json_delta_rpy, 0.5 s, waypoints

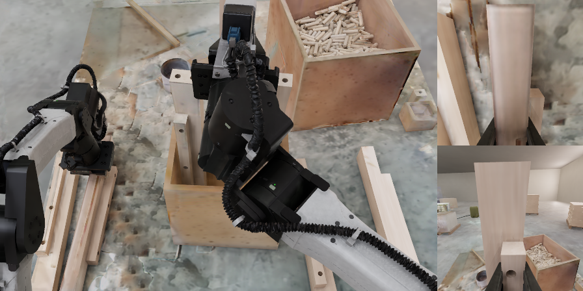R 393 2 508, 98 -5 17, -5 -100 0, 20. L 460 313 41, 17 1 -99, 4 -100 0, 28. Camera -71 -8 882, 60 5 -80, 9 -100 0

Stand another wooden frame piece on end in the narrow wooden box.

{"right": {"position": {"x": 0.5, "y": -1.6, "z": -61.9}, "rotation": {"roll": 0.4, "pitch": -0.2, "yaw": 0.0}, "grip": 0.00}, "left": {"position": {"x": -3.5, "y": -3.8, "z": 59.3}, "rotation": {"roll": -0.2, "pitch": -3.3, "yaw": -0.4}, "grip": 0.00}}
